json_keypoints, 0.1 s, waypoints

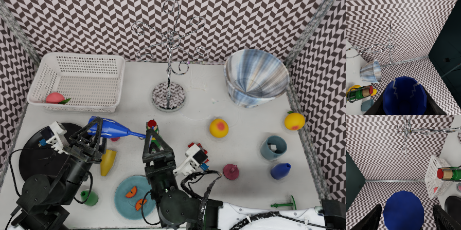R 214 34 317, 96 27 1, 1 2 -100, 80. L 253 159 330, 87 -44 24, -26 2 97, 47. Camera -12 4 851, 49 -4 -87, -2 -100 3
{"right": {"points": [98.4, 0.7, 315.9, 213.5, 32.6, 367.1, 214.1, 34.4, 267.4]}, "left": {"points": [148.5, 211.0, 300.6, 243.9, 159.5, 362.1, 261.1, 157.9, 297.5]}}

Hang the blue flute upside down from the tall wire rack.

{"right": {"points": [100.0, 1.5, 320.2, 214.7, 33.8, 372.2, 215.5, 36.7, 272.0]}, "left": {"points": [147.5, 211.0, 302.7, 248.9, 158.8, 341.7, 254.5, 158.3, 319.6]}}
